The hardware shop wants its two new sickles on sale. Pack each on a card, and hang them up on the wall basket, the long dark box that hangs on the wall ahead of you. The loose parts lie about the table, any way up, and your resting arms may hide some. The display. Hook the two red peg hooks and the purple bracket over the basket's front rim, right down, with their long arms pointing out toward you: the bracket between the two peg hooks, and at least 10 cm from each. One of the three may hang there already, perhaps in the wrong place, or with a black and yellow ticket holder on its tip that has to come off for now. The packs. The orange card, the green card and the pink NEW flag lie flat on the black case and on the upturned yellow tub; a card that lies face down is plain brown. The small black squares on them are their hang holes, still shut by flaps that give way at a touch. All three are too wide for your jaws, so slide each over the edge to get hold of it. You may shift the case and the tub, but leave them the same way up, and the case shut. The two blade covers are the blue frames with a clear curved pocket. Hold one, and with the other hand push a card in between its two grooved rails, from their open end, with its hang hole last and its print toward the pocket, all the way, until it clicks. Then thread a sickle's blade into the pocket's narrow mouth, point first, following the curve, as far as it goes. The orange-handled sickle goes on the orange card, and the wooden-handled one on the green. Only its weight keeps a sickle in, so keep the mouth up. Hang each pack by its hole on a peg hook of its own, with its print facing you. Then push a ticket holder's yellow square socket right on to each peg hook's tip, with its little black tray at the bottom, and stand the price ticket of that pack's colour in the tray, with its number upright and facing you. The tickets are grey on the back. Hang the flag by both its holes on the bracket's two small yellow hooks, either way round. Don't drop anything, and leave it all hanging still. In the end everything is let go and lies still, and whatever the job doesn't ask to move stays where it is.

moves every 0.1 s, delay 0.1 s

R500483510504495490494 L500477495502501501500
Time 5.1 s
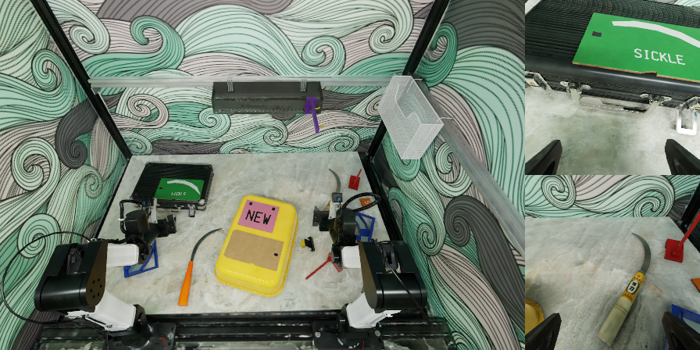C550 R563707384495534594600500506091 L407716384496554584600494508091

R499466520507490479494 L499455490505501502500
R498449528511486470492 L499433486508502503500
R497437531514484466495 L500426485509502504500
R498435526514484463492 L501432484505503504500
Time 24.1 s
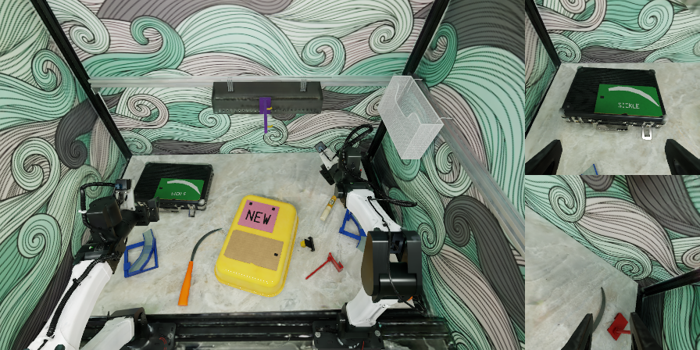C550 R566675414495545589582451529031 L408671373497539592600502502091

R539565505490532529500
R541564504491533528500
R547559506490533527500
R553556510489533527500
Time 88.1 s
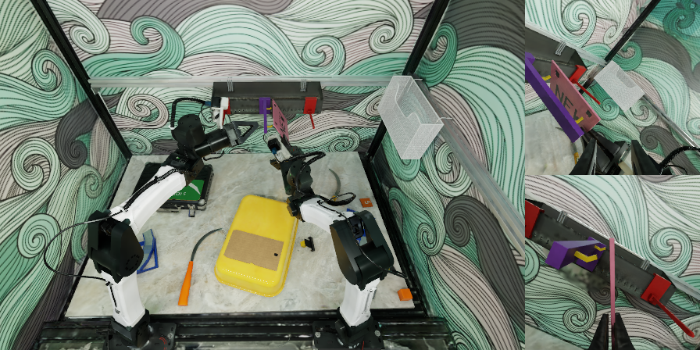C550 R519645415480475595585448504003 L496619403586492551534436431029

hold
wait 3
R498500500
R496501500
R494502500
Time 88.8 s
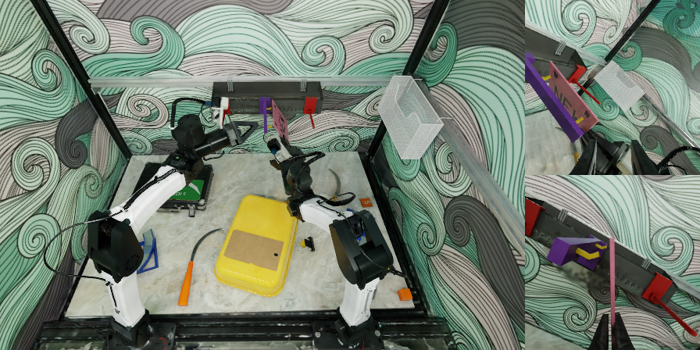C550 R519646415480475595585448505003 L497619403586492551534436431029

R493502500
R493501500
R494501500
R494500500
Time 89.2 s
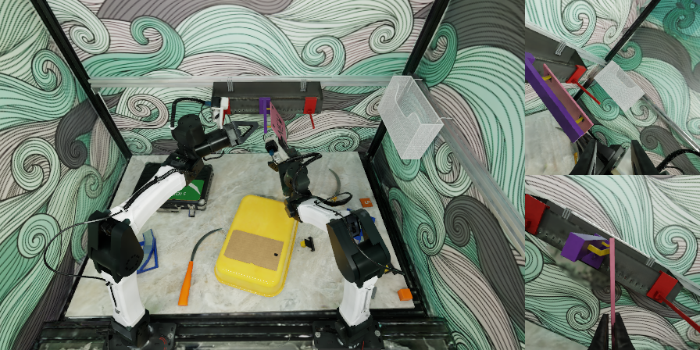C550 R517648415480475595585448505003 L497619403586492551534436431029

R495500500
R496500500
R496499501
R496500501
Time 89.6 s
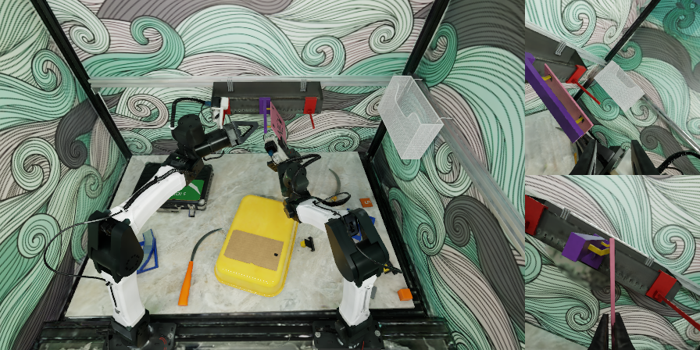C550 R517648415481474595586449503003 L497619403586492551534436431029

R496500501
R496499501
R497500501
R497499501
R497500500
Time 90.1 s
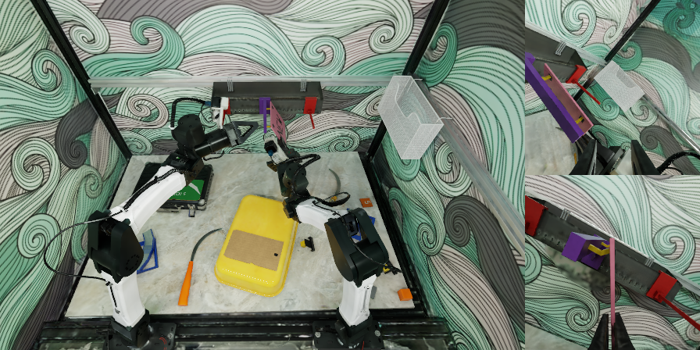C550 R517648415481474595586449503003 L497619403586492551534436431029

R498500500
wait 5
R502500501
R504498501
R505497501
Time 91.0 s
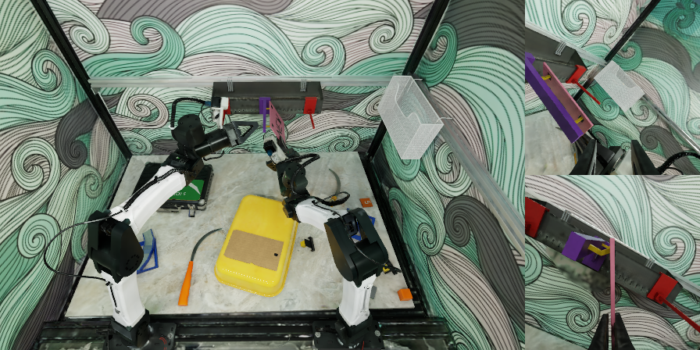C550 R516647415481474595586449503003 L497619403586492551534436431029

R505496500
R503496500
R502496499
R503496499
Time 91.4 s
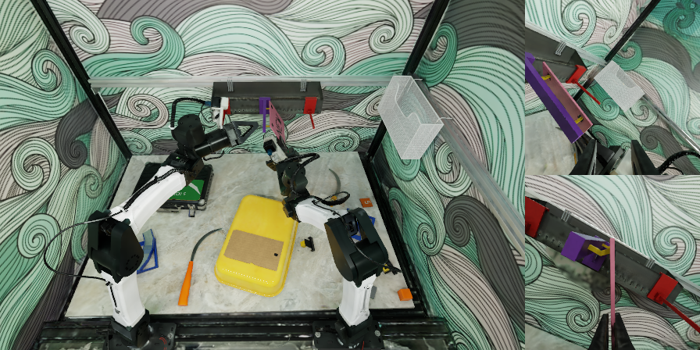C550 R516647416481474595586449504003 L497619403586492551534436431029

R503496499
R503496499
R502496499
R502496498
R502496498
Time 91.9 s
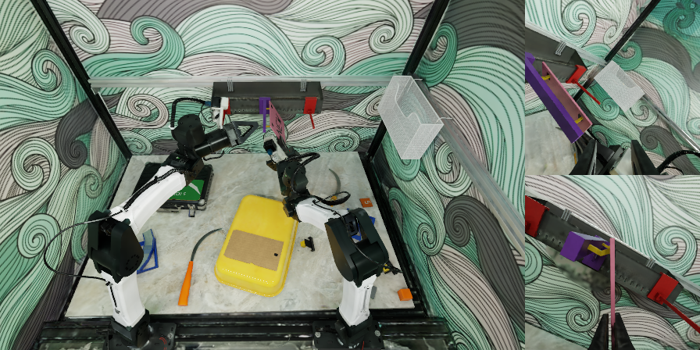C550 R516647416480475595585448504003 L497619403586492551534436431029

R502496498
R501497498
R501497498
R501497498
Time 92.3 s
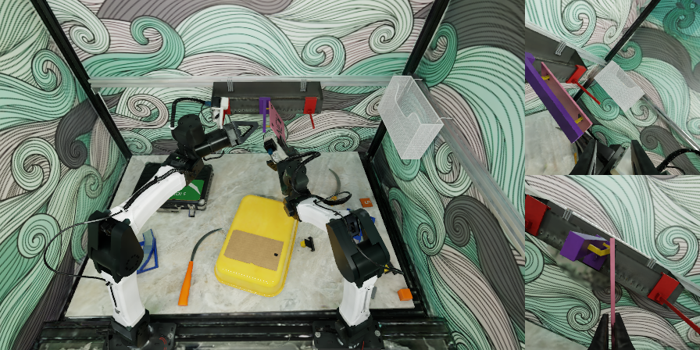C550 R517647416479476595585448505003 L497619403586492551534436431029

R501497498
R501497498
R501497499
R501497499
R501497499
R501497499
R501497499
R501497499
R501497499
R501497499
R501497499
R501497499
R501497499
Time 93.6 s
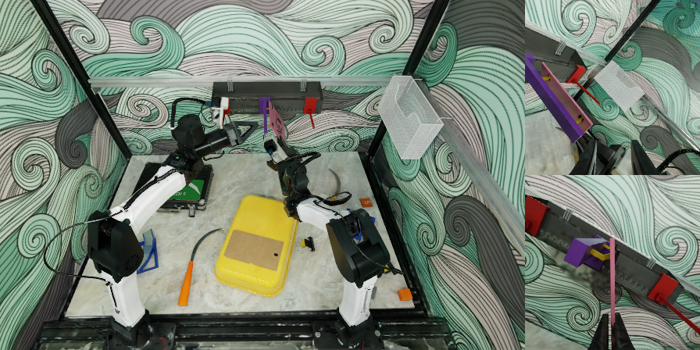C550 R517647415479475595585448505003 L497619403586492551534436431029

hold
hold
hold
hold
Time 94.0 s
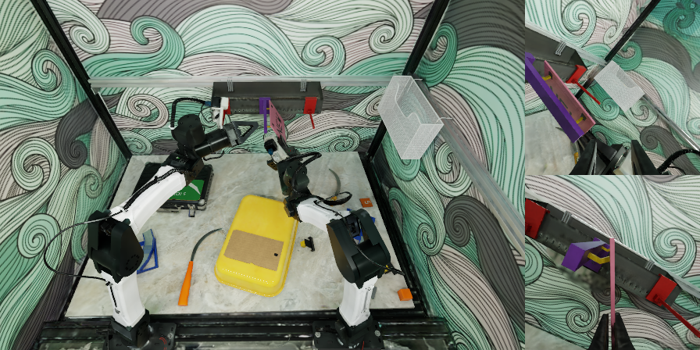C550 R517646415479475595585448505003 L497619403586492551534436431029

hold
R498502500
R496503500
R496504500
R496505501
R495506501
R495508502
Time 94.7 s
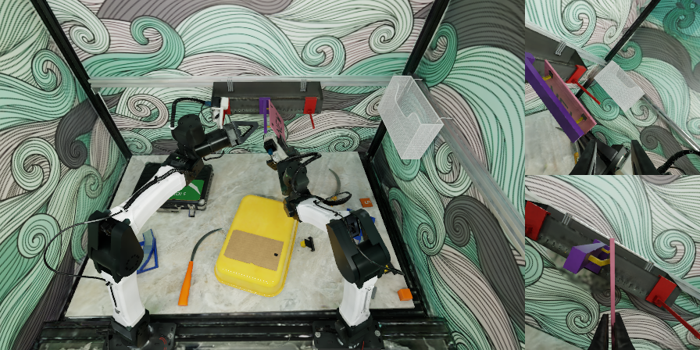C550 R516646415479474594585448504003 L497619403586492551534436431029

R496509503
R497509503
R497510503
R497510504
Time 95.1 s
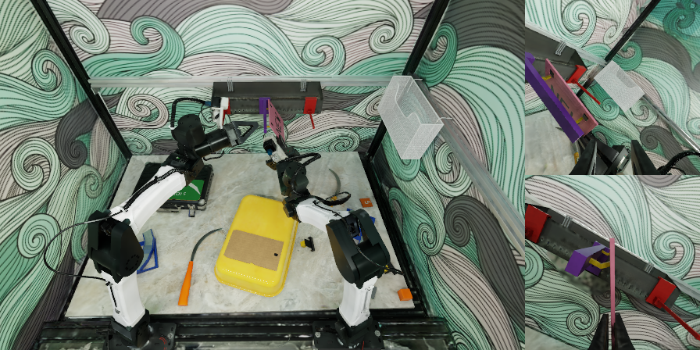C550 R516645414479473594586449504003 L497619403586492551534436431029

R498510504
R498510504
R498510504
R498509504
R497508503
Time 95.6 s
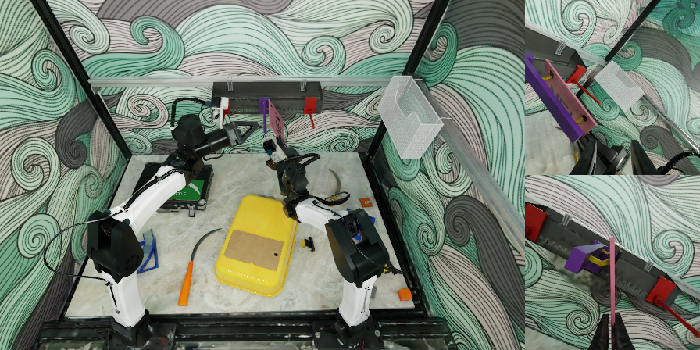C550 R516647415481474594586449503003 L497619403586492551534436431029

R498504502
hold
hold
R501498500
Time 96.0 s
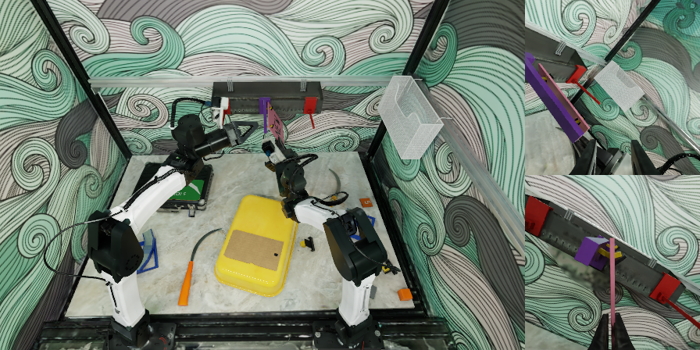C550 R515648415480475595585448504003 L497619403586492551534436431029

R501497500
R501497500
R501497500
R501496500
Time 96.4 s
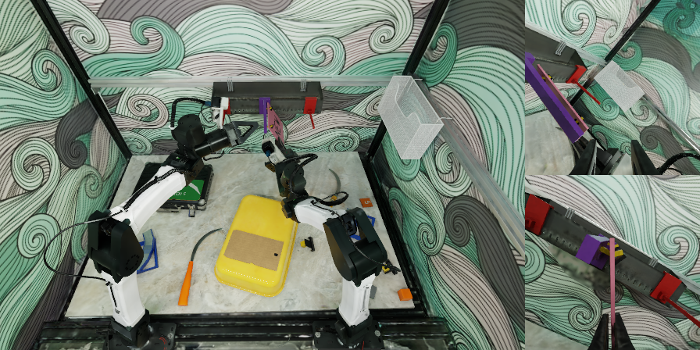C550 R515648415480475595585448504003 L497619403586492551534436431029

R500496499
R500496499
R500496499
R501496499
R500496499
R500497499
R500497499
R500497499
R501497499
R501497500
R497499499500499507498 L479516503499496505500
R493500498500499514498 L457532506498493510500
R492502498500498520498 L440546506496491514494
R490505499501498524498 L430541504498490516494
R491507501501499524498 L433531498500491516493
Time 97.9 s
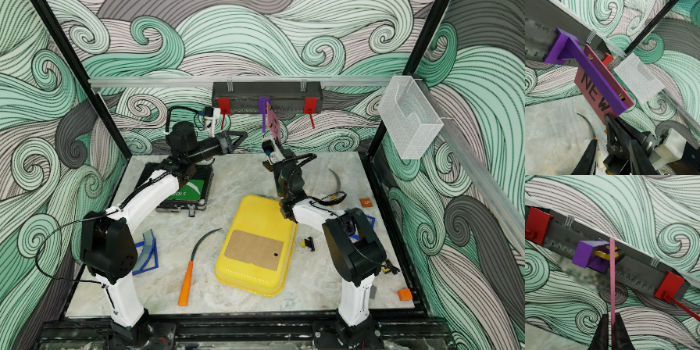C550 R513647414481473594591459506003 L482637409580507559549436441024

R491510503500499524498 L438530493501493516500
R491510502500499523498 L440534493500494517495
R492509502500499522498 L439540495499494517500
R493511502500500520498 L439543496498494517495
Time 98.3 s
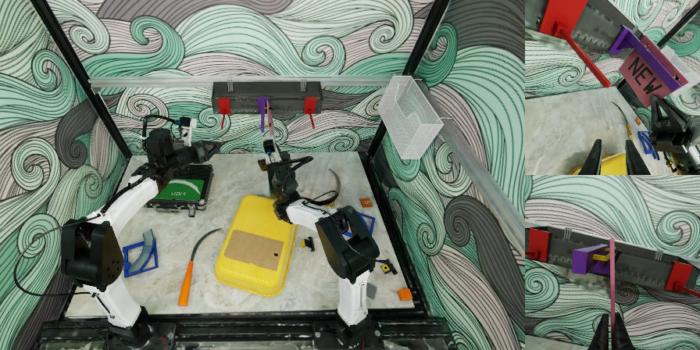C550 R510649415487469594598479507003 L461650411571521567565444448018

R494514502500500517498 L439543495498494517500
R496513502499500512498 L440541494498494518495
R498512502499500508498 L440539495499494518500
R499510502499500505519 L440540496499494518500
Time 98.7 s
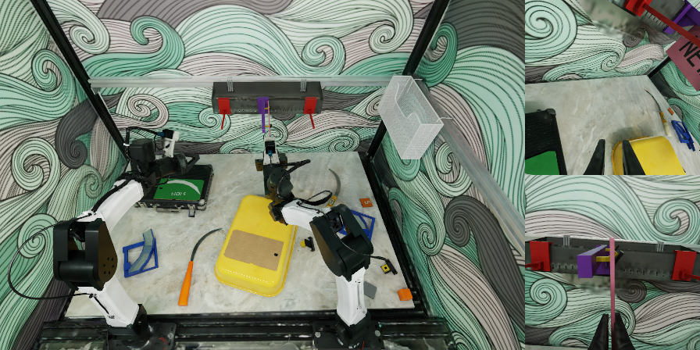C550 R508650414490468594599491508003 L440666412560535572578454458012

R499510502499500503519 L438543498498493518500
R499510503499501502514 L437548499496492518500
R499511503 L437554501495492518500
R499516487 L437561501493492518495
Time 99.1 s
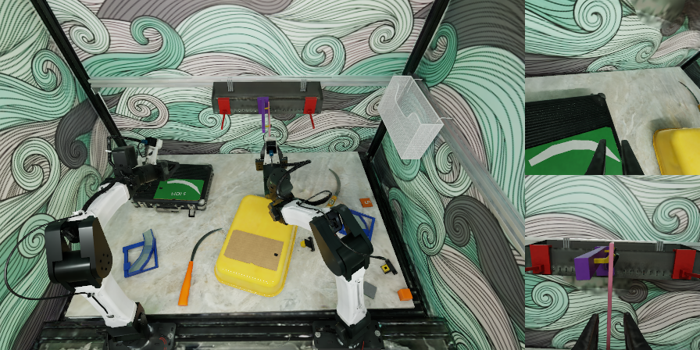C550 R508650414491467594600494507020 L422676413547544576587467465012

R500519470 L437561500493492518495
R511521456496500500500 L436559500493492518492
R524512449494501501500 L436556501494491518500
R548497452491502503500 L457539500496494513500
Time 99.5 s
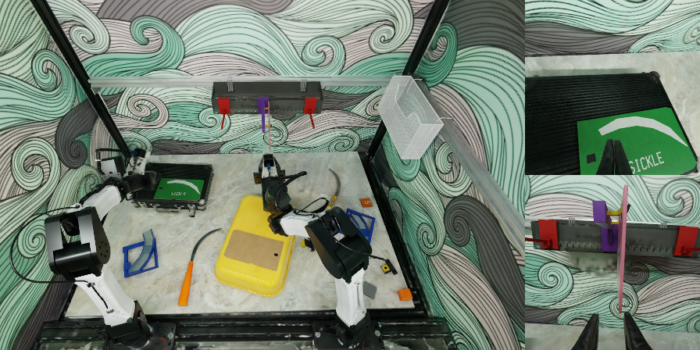C550 R508662404489476596599491509020 L399697415529557577596482477000

R564494457487503504500 L477520500498497508500
R571506463481503503500 L493503500501500505500
R570522466475502501500 L499498500502501503500
R562537466471499499500 L500498500
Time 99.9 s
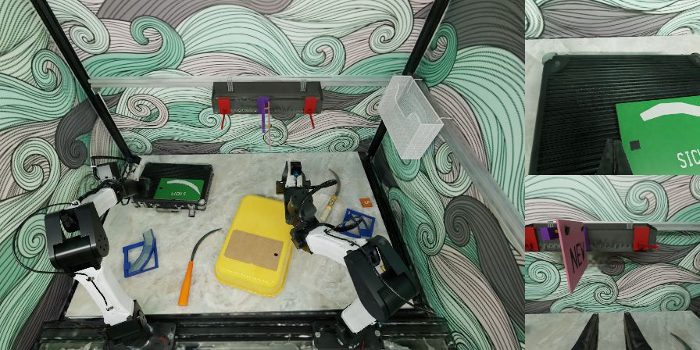C550 R531655391497483599600499503020 L393703415523561576597488481000

R559545465467497498500
R558549463466496498500
R556551461465495498500
R554555459464494499500
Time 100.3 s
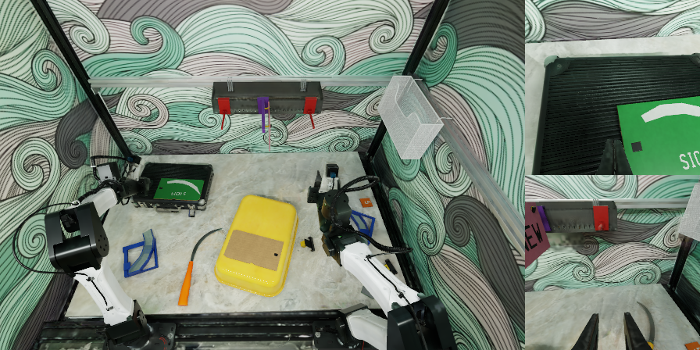C550 R555657381501505600600499499020 L392703415522561576597489480000

R552557457463493500500 L501498499
R528546468471491501500 L500497500
R502529479481490501500 L500497500
R484517488490488501500 L500497500
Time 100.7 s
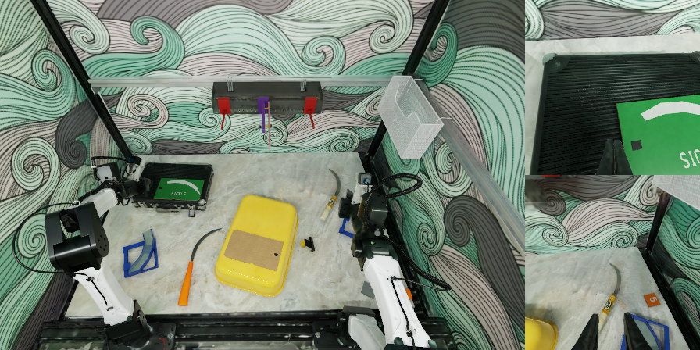C550 R572669372503533594600500497020 L393703415522561576597489480000

R487508492495492500500 L500497500
R492502494498494500500 L500497500
R495499495499496499500 L500497500
R496497497500497499500 L500497500
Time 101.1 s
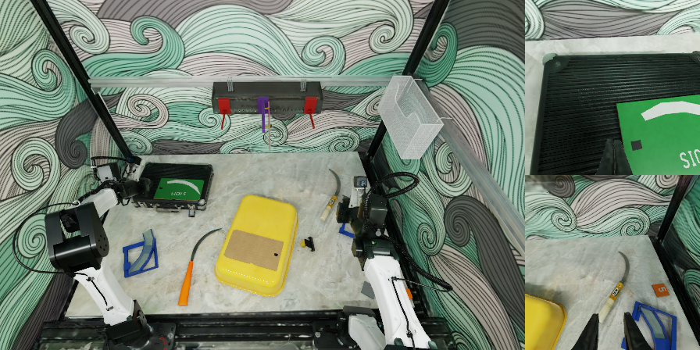C550 R569672371496538593600501503020 L393703415522561576597489480000

R498497498 L500497500
R500498500 L500497500
L500498500
hold
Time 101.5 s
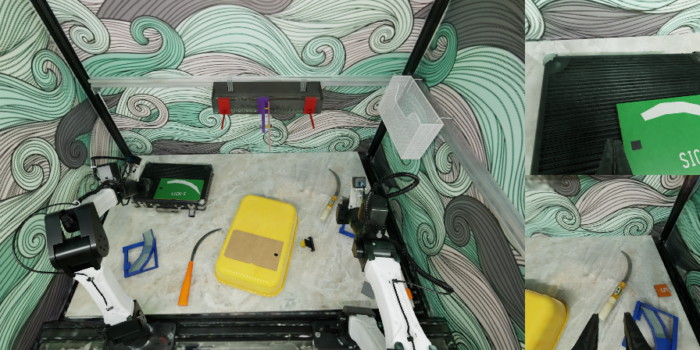C550 R568671370495537593600500505020 L393703415522561576597489480000

hold
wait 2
L501507500
L503514499500502499500
L502517499
